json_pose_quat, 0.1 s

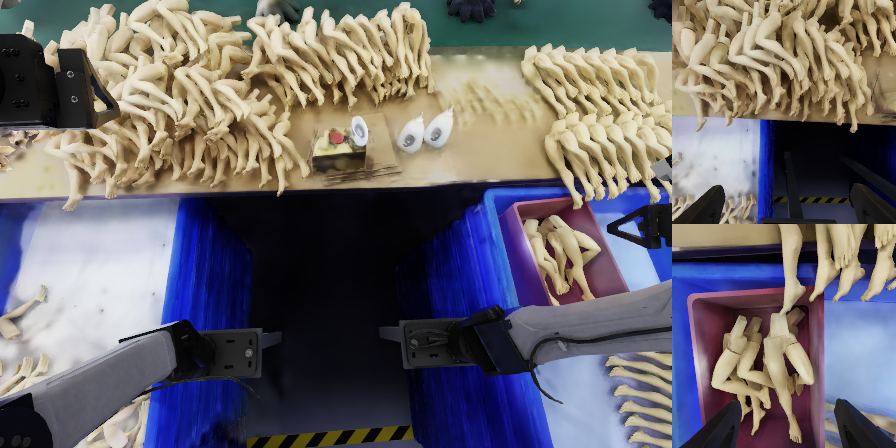R 176 -535 87, 28 16 -95, 4 -99 -16, 69. L 272 278 304, 44 1 -90, 3 -100 0, 92. Camera 39 2 571, 32 -3 -95, -5 -100 2
{"right": {"position": [0.176, -0.535, 0.087], "rotation": [0.080, -0.986, -0.010, -0.144], "gripper": 0.069}, "left": {"position": [0.272, 0.278, 0.304], "rotation": [0.004, -0.973, -0.013, -0.229], "gripper": 0.092}}

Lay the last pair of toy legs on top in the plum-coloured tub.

{"right": {"position": [0.172, -0.532, 0.102], "rotation": [0.073, -0.986, -0.011, -0.148], "gripper": 0.070}, "left": {"position": [0.272, 0.278, 0.305]}}
